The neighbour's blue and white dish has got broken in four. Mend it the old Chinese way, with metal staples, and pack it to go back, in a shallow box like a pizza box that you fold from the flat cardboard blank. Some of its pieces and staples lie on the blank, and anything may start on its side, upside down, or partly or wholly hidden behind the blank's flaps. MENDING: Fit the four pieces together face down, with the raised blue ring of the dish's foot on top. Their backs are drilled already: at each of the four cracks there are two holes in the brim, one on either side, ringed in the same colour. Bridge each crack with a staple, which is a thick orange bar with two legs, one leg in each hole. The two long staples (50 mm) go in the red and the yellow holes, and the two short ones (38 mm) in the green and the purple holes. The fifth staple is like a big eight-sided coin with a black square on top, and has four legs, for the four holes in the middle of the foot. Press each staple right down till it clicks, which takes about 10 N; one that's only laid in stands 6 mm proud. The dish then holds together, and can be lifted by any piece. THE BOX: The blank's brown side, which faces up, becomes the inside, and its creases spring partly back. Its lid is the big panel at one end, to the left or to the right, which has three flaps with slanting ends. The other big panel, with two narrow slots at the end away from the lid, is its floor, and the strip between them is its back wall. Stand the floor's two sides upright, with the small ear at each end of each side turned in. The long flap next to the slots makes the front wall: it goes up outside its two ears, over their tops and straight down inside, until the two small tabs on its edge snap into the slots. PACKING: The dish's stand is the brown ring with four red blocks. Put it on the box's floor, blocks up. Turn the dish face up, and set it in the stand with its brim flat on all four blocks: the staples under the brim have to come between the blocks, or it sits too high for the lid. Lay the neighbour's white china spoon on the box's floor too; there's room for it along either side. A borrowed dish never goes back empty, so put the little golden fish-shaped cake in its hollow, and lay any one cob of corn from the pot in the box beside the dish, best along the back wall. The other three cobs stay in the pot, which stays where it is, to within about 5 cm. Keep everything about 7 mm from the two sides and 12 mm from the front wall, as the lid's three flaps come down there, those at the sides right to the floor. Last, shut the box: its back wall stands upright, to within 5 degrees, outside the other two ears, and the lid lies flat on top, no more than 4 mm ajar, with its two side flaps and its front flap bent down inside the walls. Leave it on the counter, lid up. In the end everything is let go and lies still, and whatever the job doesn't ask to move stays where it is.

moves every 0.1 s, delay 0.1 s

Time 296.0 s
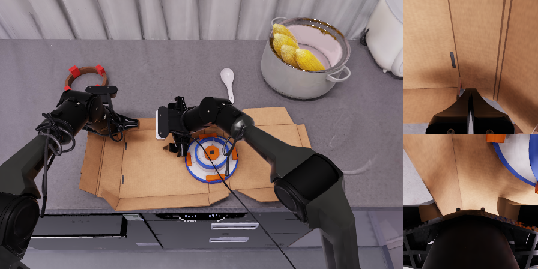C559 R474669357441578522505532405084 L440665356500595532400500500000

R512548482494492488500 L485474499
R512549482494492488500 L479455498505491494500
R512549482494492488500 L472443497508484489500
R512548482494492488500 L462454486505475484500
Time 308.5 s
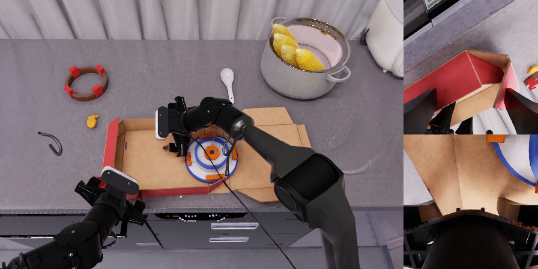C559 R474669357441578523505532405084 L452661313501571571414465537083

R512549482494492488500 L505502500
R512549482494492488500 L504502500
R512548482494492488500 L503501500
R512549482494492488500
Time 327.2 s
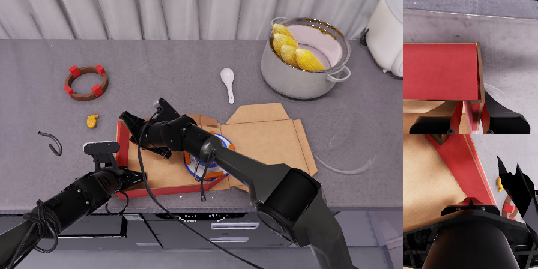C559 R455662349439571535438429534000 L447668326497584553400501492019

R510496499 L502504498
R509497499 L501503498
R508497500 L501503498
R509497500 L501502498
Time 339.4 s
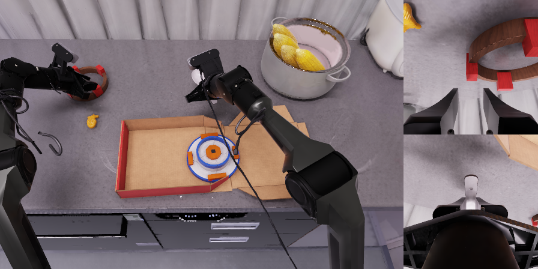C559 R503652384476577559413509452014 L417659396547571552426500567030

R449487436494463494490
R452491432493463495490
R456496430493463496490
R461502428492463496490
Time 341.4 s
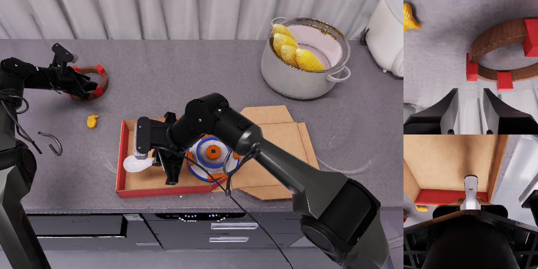C559 R473647324449586502507506400014 L417659396547571552426500567030

R494552492493500501490
R494547492492500500490
R495533492492501500490
R496523492492501500490
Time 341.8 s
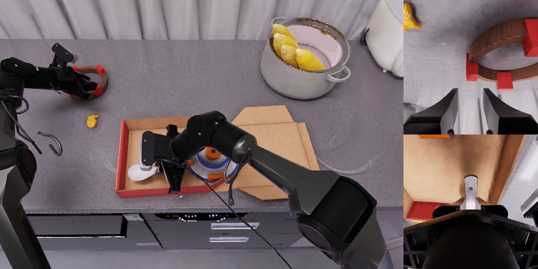C559 R473660324449586502508507401014 L417659396547571552426500567030

R496516491492501500490
R496514490492500500490
R497514490491500500490
R497514489491500500490
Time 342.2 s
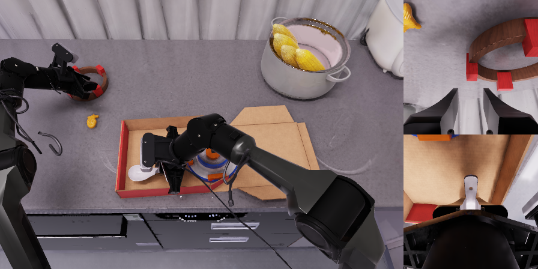C559 R473661325448586502508507401014 L417659396547571552426500567030

R498512491493500499490
R500509492495500499490
R501504495497500499490
R501501497
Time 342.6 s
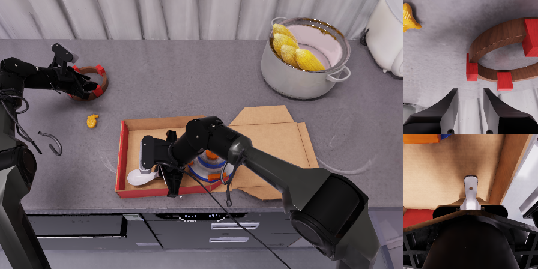C559 R472664323448586498507502400014 L417659396547571552426500567030

hold
hold
hold
hold
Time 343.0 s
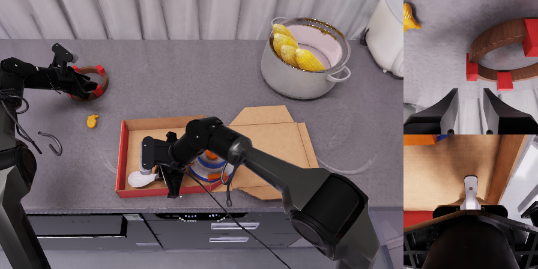C559 R472664322449586496508500400014 L417659396547571552426500567030

R498501502
R497503503500500499490
R498505503
R499505502500500498490
R500505502
R500506502501500498490
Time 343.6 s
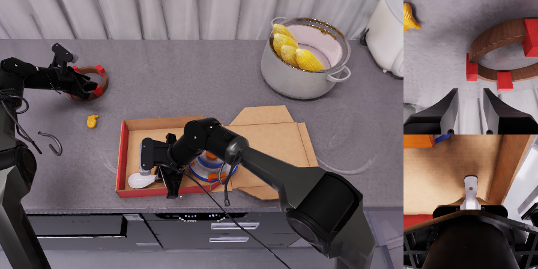C559 R472667322450587495507499400014 L417659396547571552426500567030

R500505502
R500504502
R500502503
R501502503
R501502503
R501502503
R501502502
R501502502
R501502502
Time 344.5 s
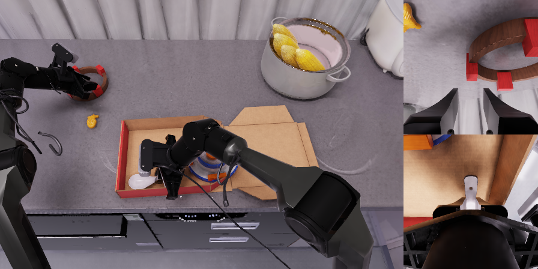C559 R472668322451587495508499400014 L417659396547571552426500567030

R501502502
R501502501
R501502500
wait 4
R501501500499500499514 L502506502500500500506
R501501500499500499510 L503513504500500500506
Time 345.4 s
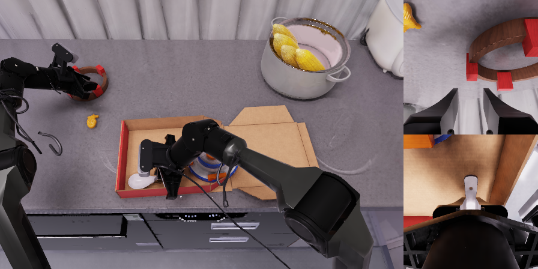C559 R472668322451587496508500400015 L417659396547571552426500567031

R501499499499500500507 L504520506
R500493498 L505526507
R503480499500501501500 L505524506
R507469500500502501500 L504519505
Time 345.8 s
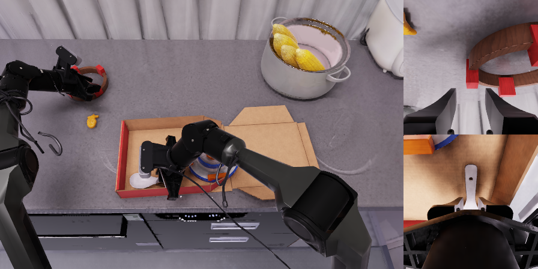C559 R473669322453588496508499400023 L419664397548571552426500568035

R528461508499515498500 L502511504
R546457518498528496500 L501507503
R565458525498541496500 L500506502
R576464525498548495500 L500505501
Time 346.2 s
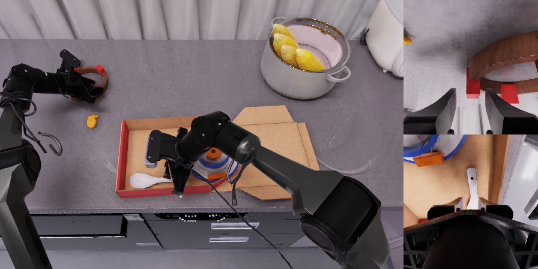C559 R482659325456590503490499400023 L419666398548571552426500567035

R571471519499544497500 L500505501
R561476516501539498500 L500504501
R538485511501524499500 L501503501
R519491509502513500500 L501502500
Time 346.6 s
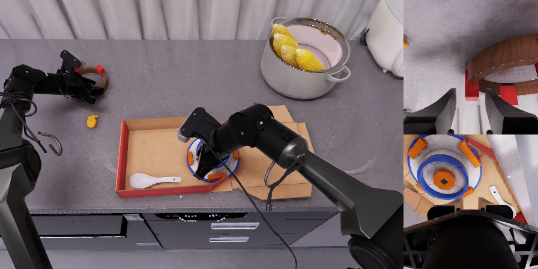C559 R503650330466592521447499415023 L419667398547571552426500567035

R507496507502505500500
R503498505
R502497506
R501497506
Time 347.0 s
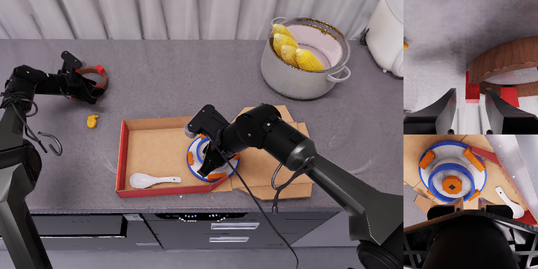C559 R506650331468592523441499419023 L419667398547571552426500567035

R501496506
R500497505
R500497504
R499497503
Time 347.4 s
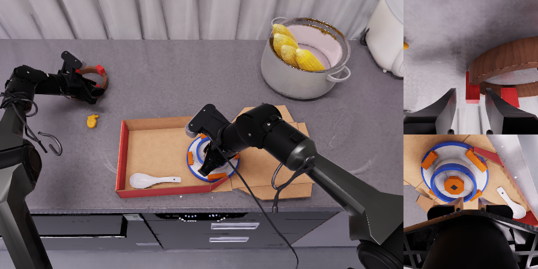C559 R506650331468592524441500419023 L419667398547571552426500567035

R499497502
R499498501
hold
hold
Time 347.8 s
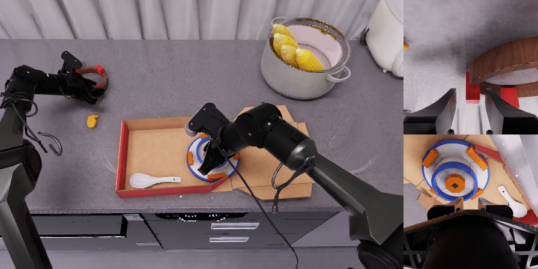C559 R506649332468592524441501420023 L419667398547571552426500567035

hold
L500499500500500500465
L500499500500500500465
L500499500501500500479
L500500500500500500486
